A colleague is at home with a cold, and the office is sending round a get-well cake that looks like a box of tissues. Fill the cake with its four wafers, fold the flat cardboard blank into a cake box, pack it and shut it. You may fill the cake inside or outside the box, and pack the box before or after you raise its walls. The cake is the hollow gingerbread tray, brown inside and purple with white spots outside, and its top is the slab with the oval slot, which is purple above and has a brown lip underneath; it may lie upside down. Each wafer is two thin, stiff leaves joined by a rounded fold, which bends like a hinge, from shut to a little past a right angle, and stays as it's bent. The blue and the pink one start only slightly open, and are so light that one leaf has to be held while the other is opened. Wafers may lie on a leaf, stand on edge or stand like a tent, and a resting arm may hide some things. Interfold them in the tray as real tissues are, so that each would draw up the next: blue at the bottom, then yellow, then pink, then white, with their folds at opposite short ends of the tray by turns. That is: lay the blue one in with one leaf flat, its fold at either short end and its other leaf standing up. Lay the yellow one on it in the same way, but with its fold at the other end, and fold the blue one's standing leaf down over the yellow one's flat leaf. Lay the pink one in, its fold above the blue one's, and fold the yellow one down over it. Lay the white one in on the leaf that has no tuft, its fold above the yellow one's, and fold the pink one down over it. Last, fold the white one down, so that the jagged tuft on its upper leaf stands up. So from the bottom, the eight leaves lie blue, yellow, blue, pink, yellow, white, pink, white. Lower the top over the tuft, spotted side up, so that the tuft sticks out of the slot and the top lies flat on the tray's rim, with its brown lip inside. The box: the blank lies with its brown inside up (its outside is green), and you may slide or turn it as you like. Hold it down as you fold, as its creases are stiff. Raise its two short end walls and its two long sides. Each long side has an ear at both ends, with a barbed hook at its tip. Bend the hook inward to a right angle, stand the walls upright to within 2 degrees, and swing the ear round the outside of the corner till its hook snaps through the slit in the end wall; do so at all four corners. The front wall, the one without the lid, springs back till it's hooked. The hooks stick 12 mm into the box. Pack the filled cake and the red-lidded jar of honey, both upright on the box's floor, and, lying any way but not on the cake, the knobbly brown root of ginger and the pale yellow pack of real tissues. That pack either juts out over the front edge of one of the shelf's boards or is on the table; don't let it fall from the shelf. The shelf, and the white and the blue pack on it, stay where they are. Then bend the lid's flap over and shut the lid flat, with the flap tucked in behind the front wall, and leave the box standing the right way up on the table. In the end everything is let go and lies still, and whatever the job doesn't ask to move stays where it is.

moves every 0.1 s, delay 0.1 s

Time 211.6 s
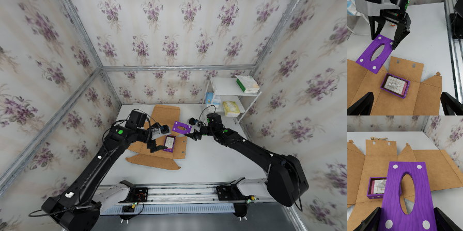C550 R520650346418547533529485595072 L491636324575564518510516402092

R496496447499476504500 L510513507502512495500
R497497451499478504500 L508509504501509495500
R499496458499482504500 L506503502502507495500
R499496462498484504500 L505500501502505495500
R499497469498488503500 L504499500502504495500
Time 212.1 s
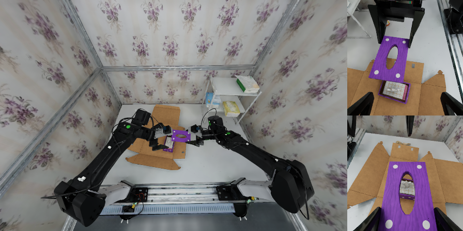C550 R519650335412544515509484598072 L493641326576564512503516401092

R500497473498490503500 L504499500501504495500
R500497478498493502500 L504499500501504495500
R500497480497494502500 L504499500501504495500
R500497482497495502500 L503499500501504495500
R500497482497495502500 L503499500501504495500
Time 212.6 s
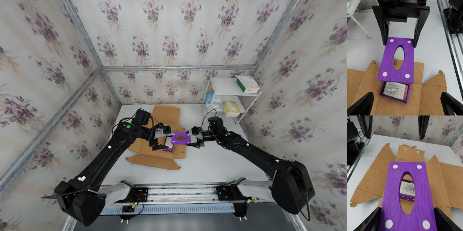C550 R518650333411543511504483599072 L493641326576564512503516401092

R501497482497496502500 L503499500501503495500
R501497483497496501500 L504499500500503495500
R500497483497496501500 L504499500500503495500
R500496484497496501500 L504499500500503495500
R500495484498496502500 L504499500500503495500
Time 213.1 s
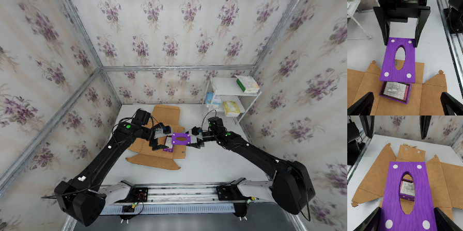C550 R518650332410543511504484599072 L493640326576564512502516401092

R500495485498496502500 L504499500500503495500
R500495485498496502500 L504499500500503495500
R500495485498496502500 L503500499500503496500
R500495485498496502500 L502500499500502497500
R500495485498496502500
